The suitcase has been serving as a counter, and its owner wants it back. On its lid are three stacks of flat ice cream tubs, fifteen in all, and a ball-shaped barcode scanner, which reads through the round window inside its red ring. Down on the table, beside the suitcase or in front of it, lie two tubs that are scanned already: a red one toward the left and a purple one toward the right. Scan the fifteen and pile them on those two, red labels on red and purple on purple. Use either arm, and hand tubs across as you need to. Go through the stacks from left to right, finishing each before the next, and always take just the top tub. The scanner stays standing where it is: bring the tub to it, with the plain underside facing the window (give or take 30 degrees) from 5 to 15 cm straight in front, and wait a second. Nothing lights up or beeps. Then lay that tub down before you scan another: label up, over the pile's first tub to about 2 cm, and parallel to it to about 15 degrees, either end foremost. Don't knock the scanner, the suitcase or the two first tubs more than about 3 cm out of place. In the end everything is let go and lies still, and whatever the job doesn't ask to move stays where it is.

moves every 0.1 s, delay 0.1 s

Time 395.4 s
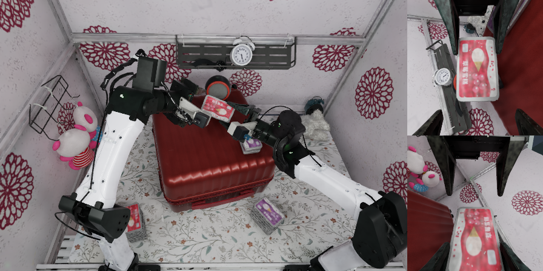C551 R521628378414489550534415540059 L504621380567552553465585460084

hold
L506499504501498499500
L513499507502497498500
L519503508501497498500
L522506507500496498500
L521508505499498499500
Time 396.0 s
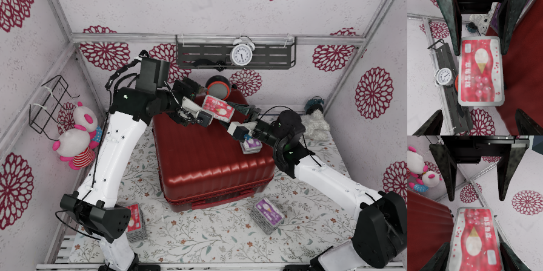C551 R521628378414489550534415540059 L506622382567551554467586461084

L516509504
L511507503499498500500
L510507501499499501500
L507502500
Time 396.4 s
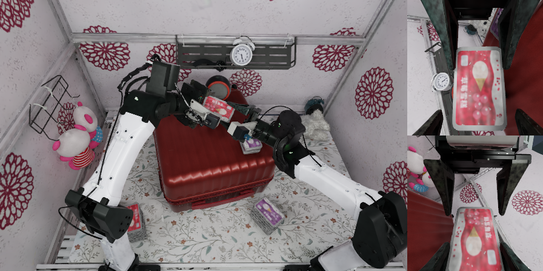C551 R521628378414489550534415540059 L511625382568551553467585460084

L506501500
L504500500
L503500500
L503499499
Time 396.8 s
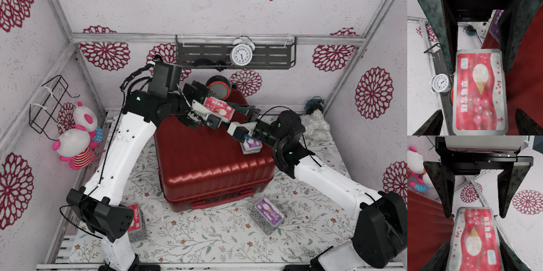C551 R521628378414490550534415540059 L512626382568552553466585460084

L503499499
L503499499
L502499500
hold
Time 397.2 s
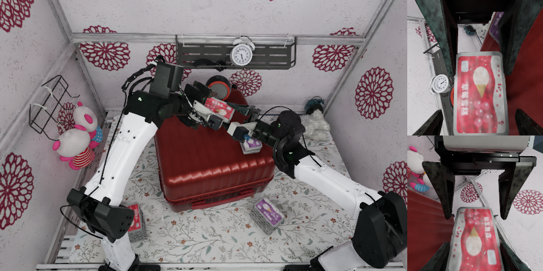C551 R521628378414490550534415540059 L512626382567552553466585460084

hold
hold
hold
hold
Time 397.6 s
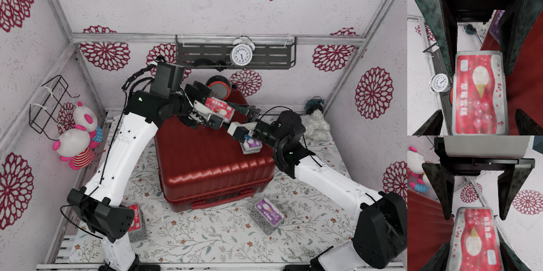C551 R521628378414490550534415540059 L512626382567552554466585459084

hold
L500499500500500500465
L500499500500500500465
L500498500500500500480
L500498500500500499491
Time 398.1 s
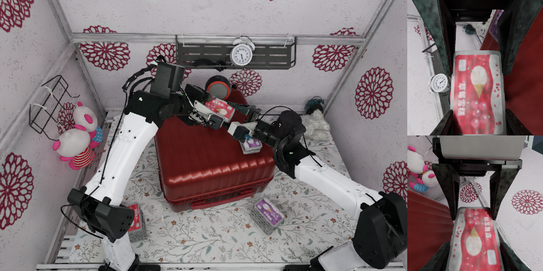C551 R521628378414489550534415540059 L512626382566552553466585459059

L500498499500500499491
L500498499500500499491
R498501500500500500522 L500498499
R499501500500500500522 L500498499
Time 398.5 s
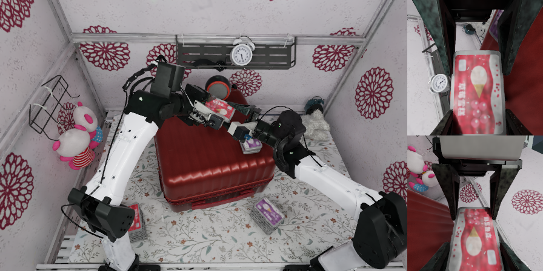C551 R521628378414489550534415540062 L513626382566553553466585459059

R499501500500500500515 L500498499
L500498499
L500498499
L500498499
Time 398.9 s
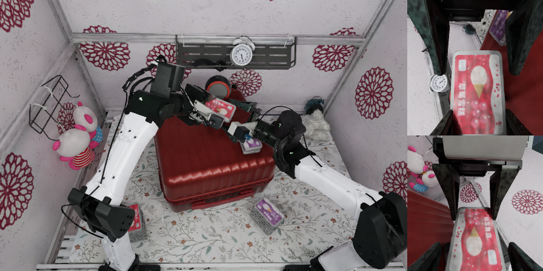C551 R521628378414489550534415540079 L513626382566552553467585458059

R504502496500499500509 L493498499500501500490
R509502492500499500509 L486498499499502501490
R522501486493504503505 L471495496496497498490
R534498484486510506500 L457492495493490496490
R540499487477520513500 L448494489489477490490
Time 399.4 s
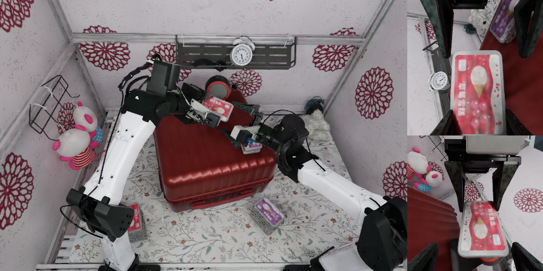C551 R524629374415491551535416543088 L509625383566552554469584457060

R541504493470529518500 L447494480486468485490
R537517500466533521500 L451500470485461482490
R534528503464534521500 L454502469486457480490
R533535505464534521500 L454512468485455480490
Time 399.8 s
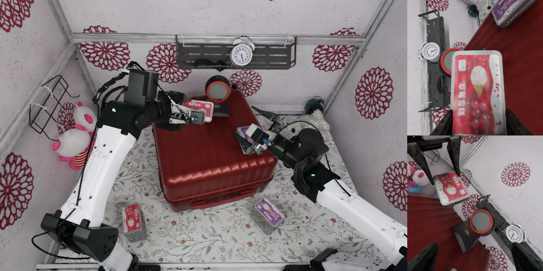C551 R535627367430491571558435549088 L494626376555553564494579439060

R533537503465535521500 L454518468485455480490
R532537500467535521500 L455523466485455480490
R532538497468535522500 L457526463486455480490
R531538495470534521500 L457529461487455480490
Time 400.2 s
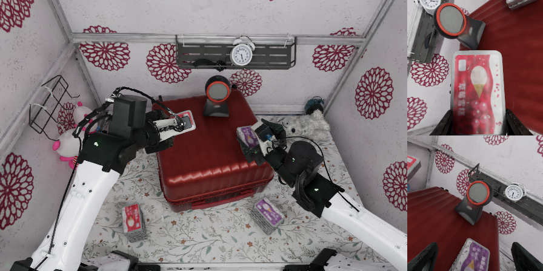C551 R541634365453505588582465546088 L481632363536555575535566434060

R529536493473533521500 L455532459487455481490
R522525493479528518500 L454536458486455481490
R515513494484522516500 L454538456486455482490
R506499497492513511500 L454541455487455482490
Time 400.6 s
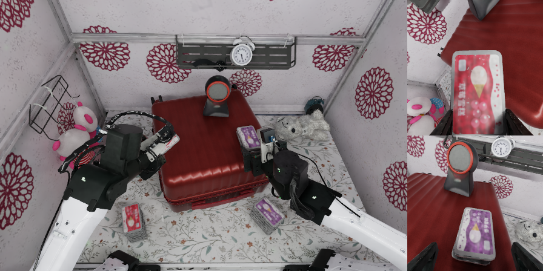C551 R546645361475524594596491528088 L470640349518559579571547448060

R498493500497506506500 L454544454488454482490
R496495502499503502500 L455547455488454483490
R496495503 L457548456489454483490
R498495503 L460551458489455483490
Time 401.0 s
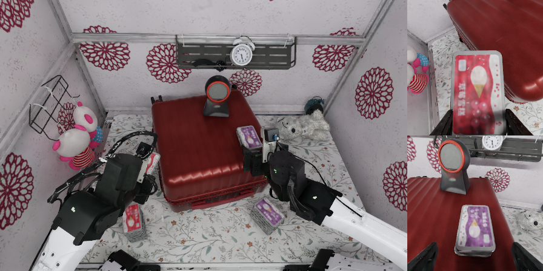C551 R546645360479526594597499522088 L460651334501566575594525477060

R499494503 L463554459489456484490
R498494503 L467558461490458485490
R498495503 L471558462491460486490
R499498501 L477555470493468490490
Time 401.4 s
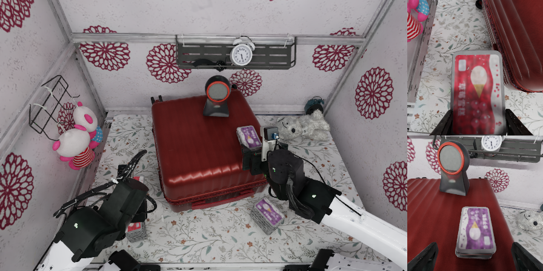C551 R546644361480526594598499521088 L454668323490576564599503511060

L481549478495476494490
L485540488498485499490
L487533494499492503490
L490524498501497505490
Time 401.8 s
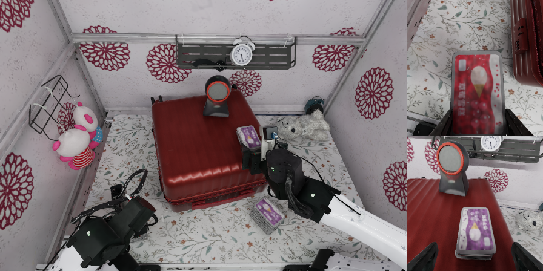C551 R546644361481526594598498521088 L452684316486582556595494531060

L491519500501500506490
L491514500501501507490
L490511499501501507490
L489509498500500508490
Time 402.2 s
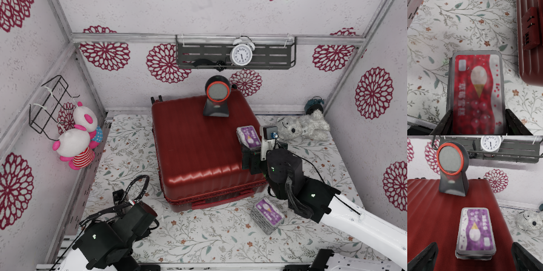C551 R546644361481526595598498521088 L452690315487582556594494532060

L488508498500500508490
L488506498500500509490
L487504498500500508490
L488502498500500508490
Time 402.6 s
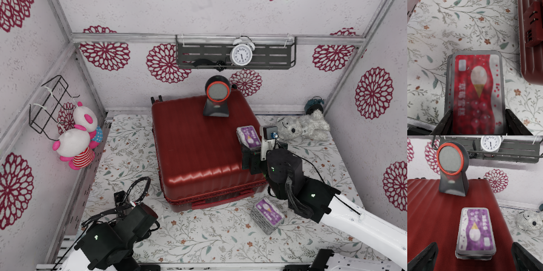C551 R546644361481526595598498521088 L452692315487582555595494531060

L487502499500499508490
L488503498500500508490
L487503498500499508490
L489502498500500508490
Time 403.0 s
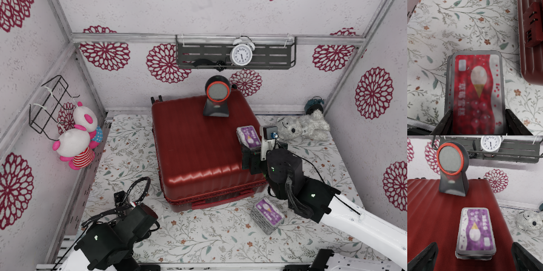C551 R546644361481526595598499521088 L452692315486582556595495531060

L491501498500500506490
L493501499500500504490
L496501499
hold
